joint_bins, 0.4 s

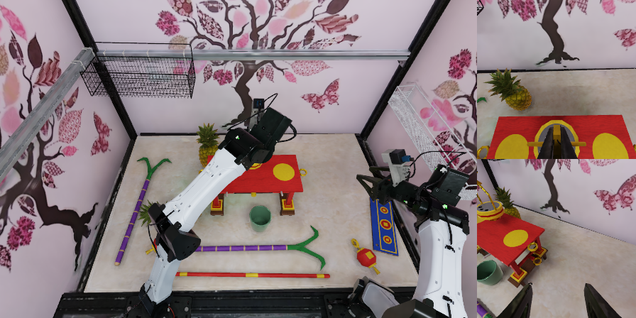R joints -32 59 58 -37 -57 -33, 296 -321 301, 80 49 -34, 52 -85 0, 54. L joints -47 119 141 -65 -40 -29, 416 9 349, 85 1 -53, 0 -100 -3, 6. Camera -118 65 880, 63 -1 -77, -1 -100 0

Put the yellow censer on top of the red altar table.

128 128 128 128 128 128 151 128 126 125 130 129 129 0
